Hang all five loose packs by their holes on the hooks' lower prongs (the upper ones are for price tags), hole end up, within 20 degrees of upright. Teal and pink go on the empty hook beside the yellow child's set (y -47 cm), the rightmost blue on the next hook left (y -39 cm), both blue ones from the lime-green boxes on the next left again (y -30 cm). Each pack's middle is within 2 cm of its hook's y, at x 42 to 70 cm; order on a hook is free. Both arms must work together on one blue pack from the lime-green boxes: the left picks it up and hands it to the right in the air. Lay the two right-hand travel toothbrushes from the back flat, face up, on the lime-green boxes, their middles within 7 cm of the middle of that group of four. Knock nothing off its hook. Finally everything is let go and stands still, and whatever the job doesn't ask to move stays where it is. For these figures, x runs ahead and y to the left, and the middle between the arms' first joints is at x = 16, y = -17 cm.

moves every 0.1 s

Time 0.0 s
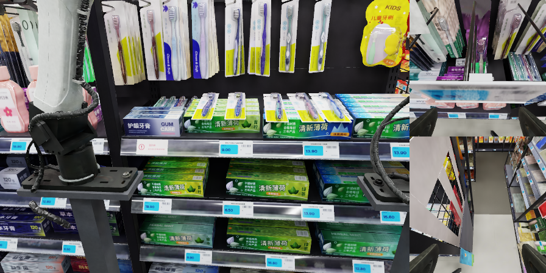C523 R666495388510553584599499488094 L403495419508555583599502489094

R487505494498506504460
R475510487495512508460
R474507487495512507466
R470501485495515505487
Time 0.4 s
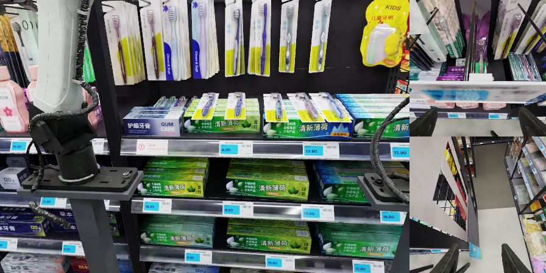C523 R659498386512558581598506481046 L403495419508555583599502489094

R469504484495518506493
R475508486496516507500
R474508486496518506500
R473510485497520506500
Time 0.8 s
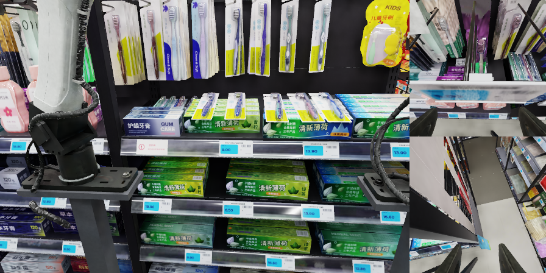C523 R650502382520562576594511466042 L403495419508555583599502489094

R477510487497518506500
R475508489499519505500
R473511491500520505500
R475513493500518505500
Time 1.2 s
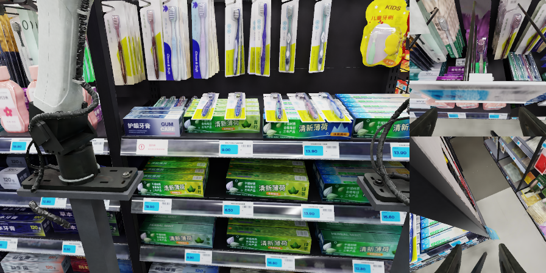C523 R640506379528566570585516450042 L403495419508555583599502489094

R473511495500517503500
R472512498501516503500
R472516499501515504500
R470516501502512502500
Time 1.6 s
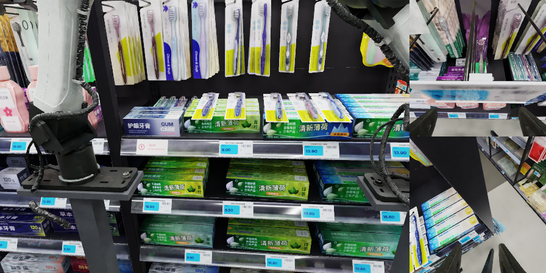C523 R629511379535567566578519440042 L403495419508555583599502489094

R472516503502509502500
R472517504502507502500
R472517506502503502500
R473518507502500501500
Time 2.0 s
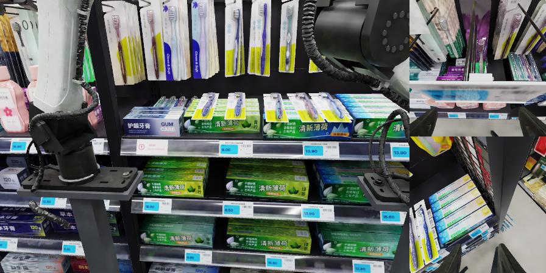C523 R616518381531567567578522441042 L403495419508555583599502489094

R483512504
R485511505501499500500
R486511508502497500500
R481514512501491500500
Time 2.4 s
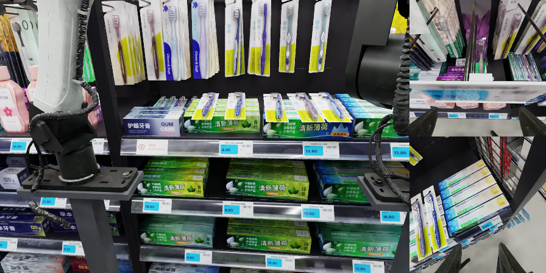C523 R606525384521569569583525450042 L403495419508555583599502489094

R481513513501490500500
R484509515501491499500
R485508517502491498500
R485507520503491497500
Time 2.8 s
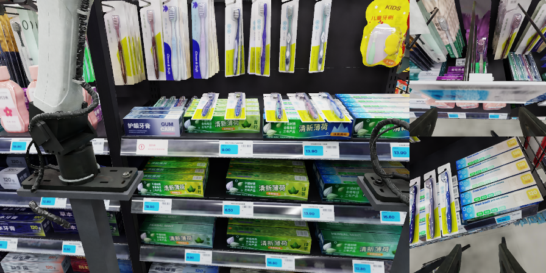C523 R596531387503573568591526468042 L403495419508555583599502489094

R486506522503492497500
R485505526503493495500
R484505530503493495500
R482506534504495493500
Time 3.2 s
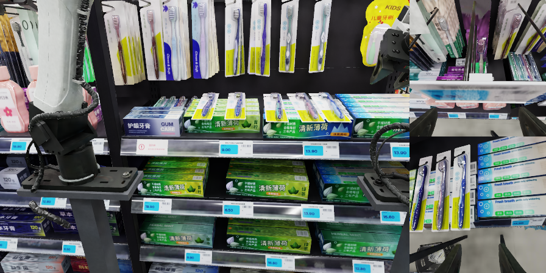C523 R586537392492576564596523485042 L403495419508555583599502489094

R482504537506497492500
R489498531508501494500
R489496533510504493500
R486497536511504493500
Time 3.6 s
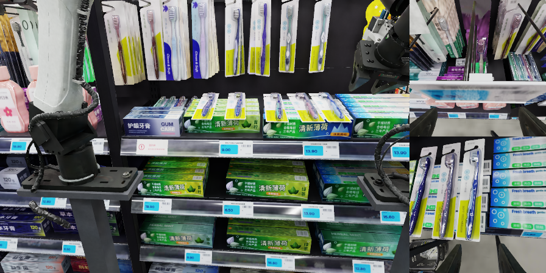C523 R579541399492578562598516492042 L403495419508555583599502489094

R480499535510502492500
R480501538510504492500
R481496538512506493500
R481494537513506494500
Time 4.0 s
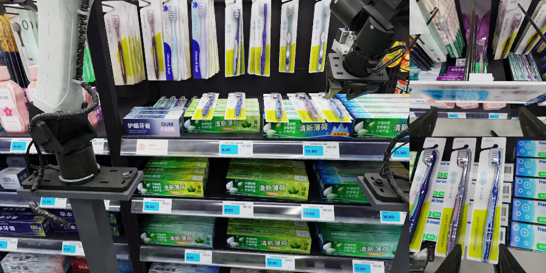C523 R570547405497579561600505497042 L403495419508555583599502489094

R488489530513507497500
R490484529514507498500
R491482528514507499500
R490484526512506499500
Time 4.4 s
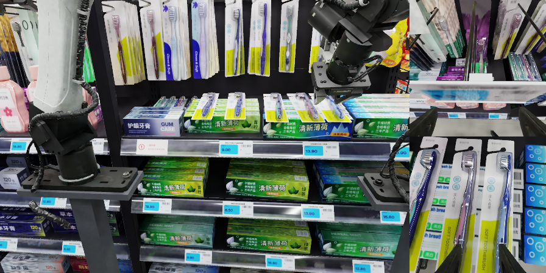C523 R567550410503578563600500496042 L403495419508555583599502489094

R490482525511506500500
R490479524511505501500
R490479523511505501500
R491480521510504501500
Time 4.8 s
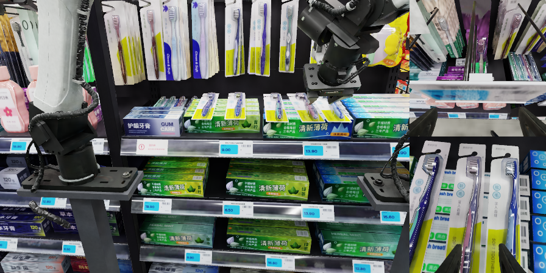C523 R565551413505577564600498494042 L403495419508555583599502489094

R492482520510504500500
R492482519510504501500
R493482517510504501500
R495480515509504502500
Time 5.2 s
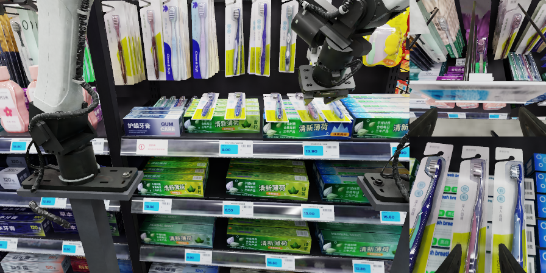C523 R563552415506576565600497494042 L403495419508555583599502489094

R496479514509504502500
R497480514509504502500
R498481513508504501500
R498482512508503501500
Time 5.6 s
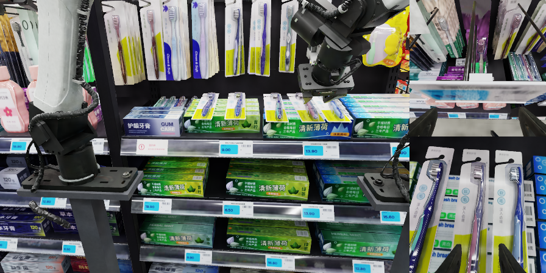C523 R563551415506575566600497494042 L403495419508555583599502489094

R498482512508503501500
R498483512508503501500
R498483512508503501500
R498483511508503501500
R498483511507503501500
R498483511507503501500
R498483511507503501500
R498483511507503501500
R498483511507503501500
R498485510507503501500
R499491506505502501500
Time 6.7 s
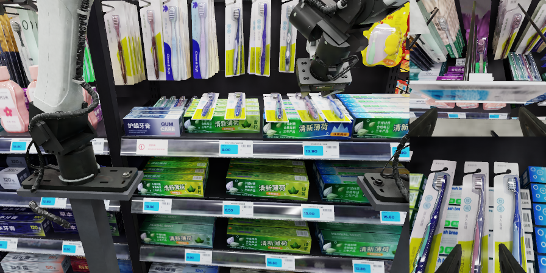C523 R562547418507572569600498492042 L403495419508555583599502489094

R500495503503501500500
R500497502
R500497502
R499498501
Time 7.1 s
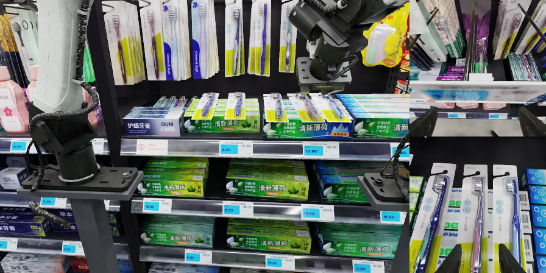C523 R562547418508571570600498491042 L403495419508555583599502489094

R499498501
R499498501
R499498501
R499498501
R499498501
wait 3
R500504505497501501500
R501510509492501502500
R502515512489501502500
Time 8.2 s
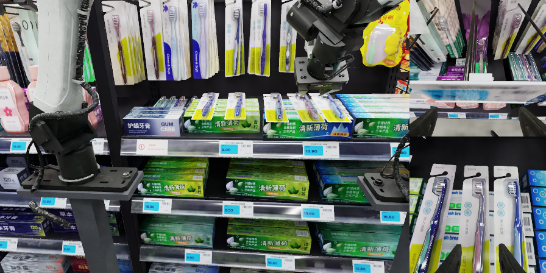C523 R562548420509573568599498489042 L402495419508555583599502489094

R502519511486501503500
R501521509484499503500
R500522509482497503500
R500522504481496503500
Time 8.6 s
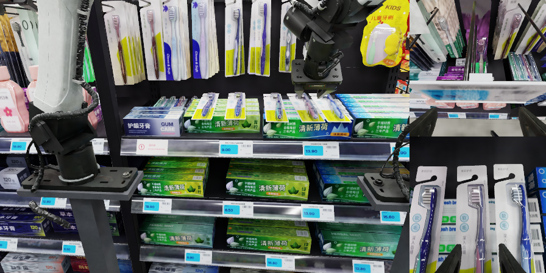C523 R563552427509580560599500485042 L402495419508555583599502489094

R500522499482495502500
R499518492485495501500
R500514489488495501500
R501511488491496500492
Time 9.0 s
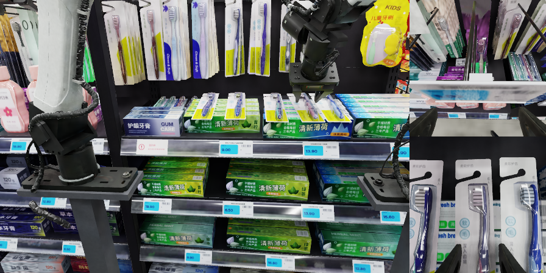C523 R563554428507584553599500486041 L402495419508555583599502489094

R502509490492496500492
R502509490493496500484
R502509491493496500484
R502508491493497499484
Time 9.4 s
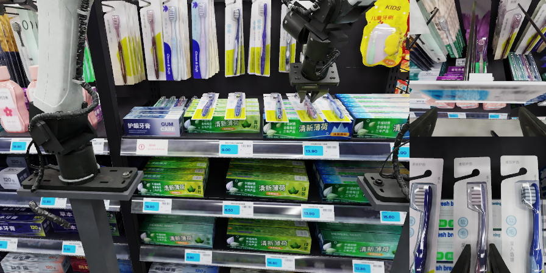C523 R563555428507585553599501487021 L402495419508555583599502489094

R502508491493497499486
R502508491493497499487
R502508491493497499488
R502508491493497500492
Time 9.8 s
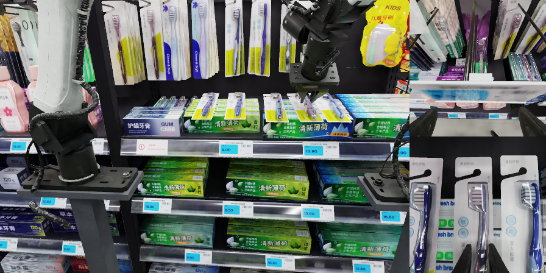C523 R563555428507585552599500487020 L402495419508555583599502489094

R502508491494497500492
R501502487497497499492
R501495484500497499490
R501487476508497498490
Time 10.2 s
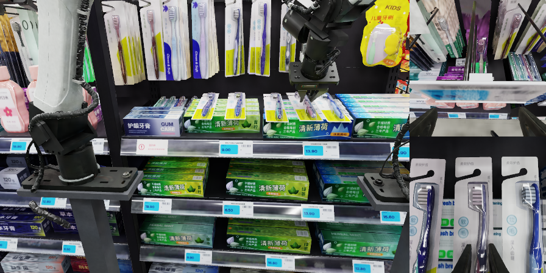C523 R562553427506584554599501488020 L402495419508555583599502489094

R502480469515498496490
R515478462513498497490
R527475464509499499490
R538479466503500499490
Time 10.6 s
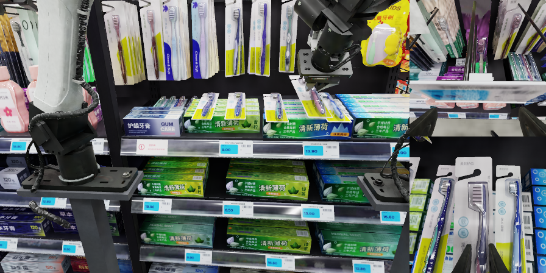C523 R563542418502573568600505492020 L402495419508555583599502489094

R543488463497499497490
R540501462492496495490
R537508459489495495490
R534509458488494495490
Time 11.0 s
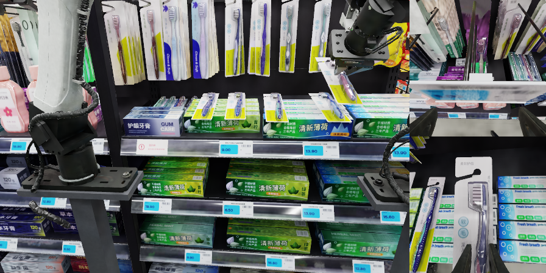C523 R577534411504570571599506488020 L402495419508555583599502489094

R532508458488493496490
R530506459489494497490
R528503460491495497490
R521500465493495498490
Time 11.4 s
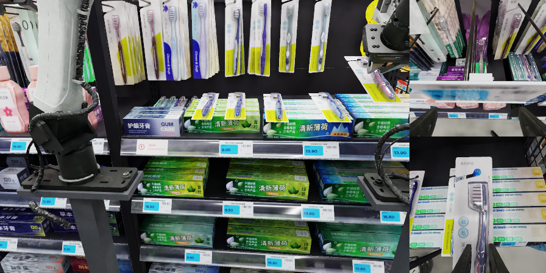C523 R590531402510572569598503483020 L402495419508555583599502489094

R520490461498496497490
R519482458501498496490
R509473450506496496490
R496470446508493496490
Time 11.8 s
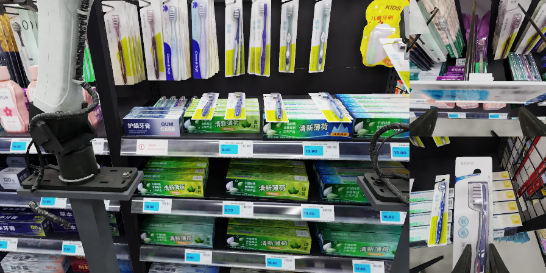C523 R599521390519564575597500475020 L402495419508555583599502489094

R485466447512490497490
R481466449513490498490
R483466454515493499490
R489467458516498500490
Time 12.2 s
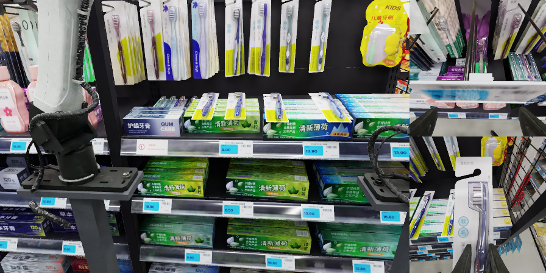C523 R596506375517546587598502480020 L402495419508555583599502489094

R491478478513497500490
R491488496510495500490
R492499505504495500490
R493500506503495500490
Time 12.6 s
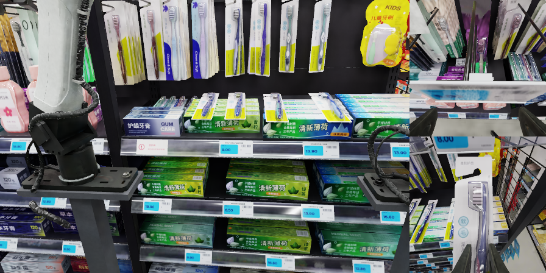C523 R596501371519538591598503479020 L402495419508555583599502489094

R493500506503495500490
R493501505503495500490
R493501505503495500490
R493501505502495500490
R493501505503495500490
R493501505503495500490
R493501505503495500490
R493501505503495500490
R493501505502495500490
R493500504502496500490
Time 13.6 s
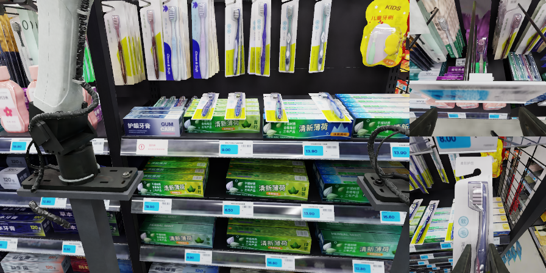C523 R595501372517537591598504480020 L402495419508555583599502489094

R495499503501496500490
R496499502
R497500502
R498500502
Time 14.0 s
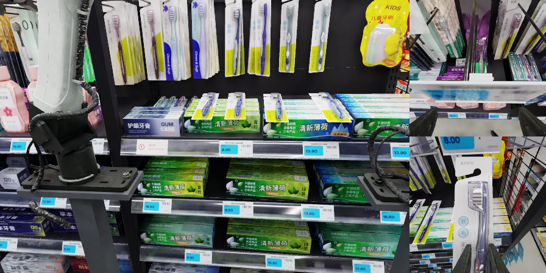C523 R595501372515537592598504482020 L402495419508555583599502489094

R498500501
R498500501
R498500501
R498500501
R498500501
R498500501
R498500501
R498500501
hold
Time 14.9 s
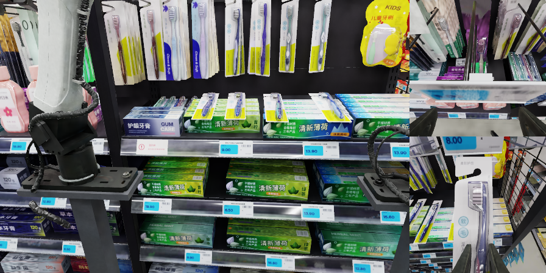C523 R594501372514536592598504483020 L402495419508555583599502489094

hold
hold
hold
R500498505503500499490
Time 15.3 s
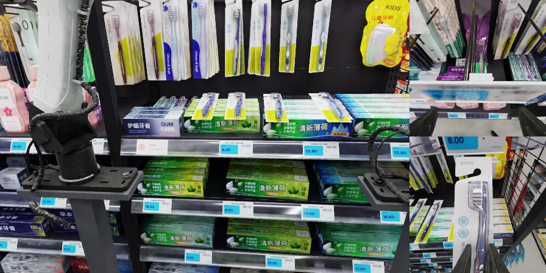C523 R594501372514536592599504484020 L402495419508555583599502489094

R501496510505500500490
R501495512506500500490
R502492512506501500490
R502492509505501500490
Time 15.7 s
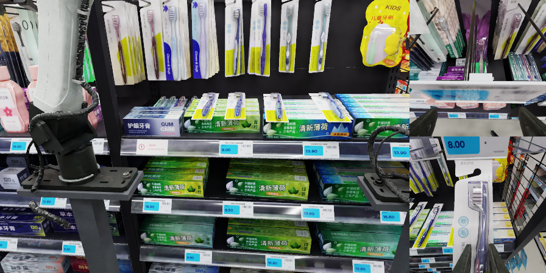C523 R594501376514533593599504484020 L402495419508555583599502489094

R501492509504501500490
R502494509503501500490
R502496510503500500490
R501498510
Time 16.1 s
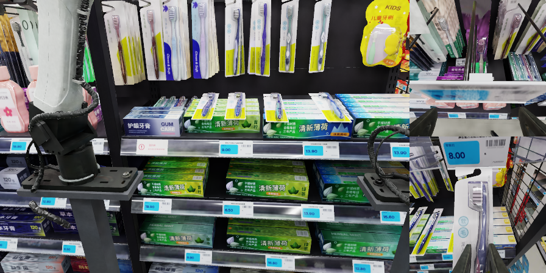C523 R594500378514529595599504484020 L402495419508555583599502489094

R502498507
R502497504
R502498502
R503500502
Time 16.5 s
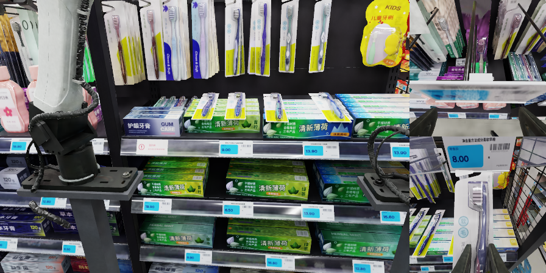C523 R594499379512528595599505486020 L402495419508555583599502489094

R503500502
R503500502
R503501502
R503501502
R503501502
R503501501
R503501501
R503501501
R503501501499503501490
R503501501499503501490
R503501505499503504490
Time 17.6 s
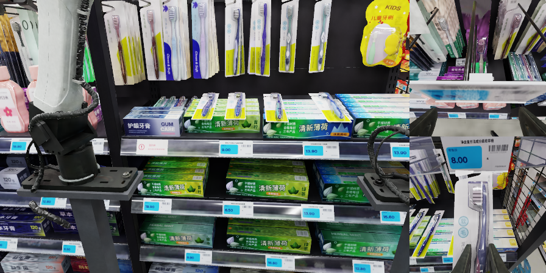C523 R594499379513527595599505485020 L402495419508555583599502489094

R503501508500504508490
R503501511500503508490
R503502512499503507490
R503502512499502505490
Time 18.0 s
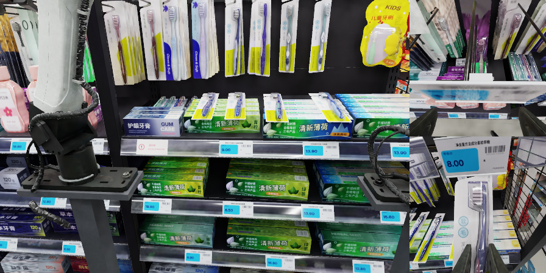C523 R595499381514527595598508483020 L402495419508555583599502489094

R502503512499502504490
R502503512499502503490
R503502512499501503490
R501502510
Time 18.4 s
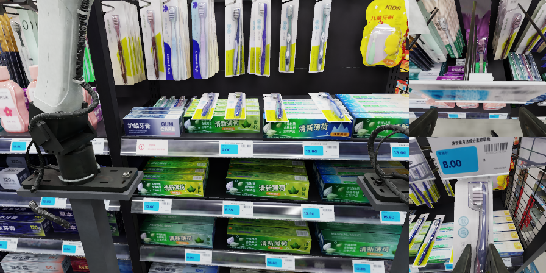C523 R594500384512527595598510485020 L402495419508555583599502489094

R503502507498501502490
R506501504499505502490
R505501503499504502490
R504501503498503502490
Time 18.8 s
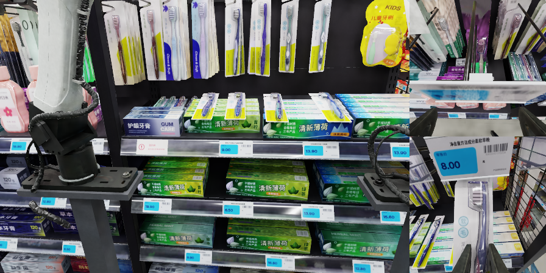C523 R595499384514527595598510483020 L402495419508555583599502489094

R501502503
R502502503
R504502502498503502490
R505502502498504502490
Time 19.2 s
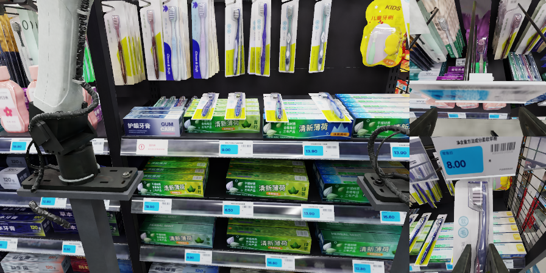C523 R594499384511527596598510485020 L402495419508555583599502489094

R505502502498504502490
R504502502498503502490
R502502502498502502490
R502502503498502502490
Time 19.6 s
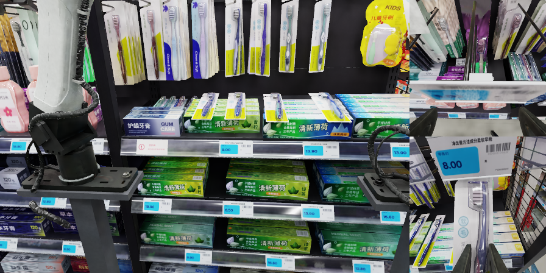C523 R595499384513527595598510483020 L402495419508555583599502489094

R502502503498502502490
R501502503
R501502503
R502502503
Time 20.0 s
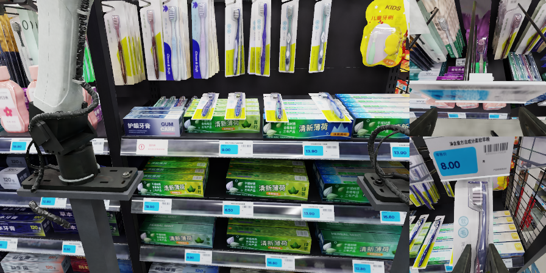C523 R595499384514527595598511483020 L402495419508555583599502489094

R502502503
R502502503
R502505509501500498490
R503508516504499494490
R503509522506498493490
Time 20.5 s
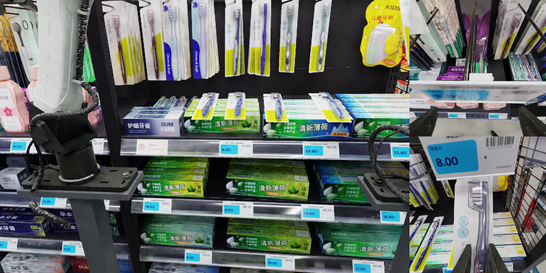C523 R596501388514525596598509483020 L402495419508555583599502489094

R503506521507499493490
R503505521507499495490
R503505522508500496490
R505506522509501496490
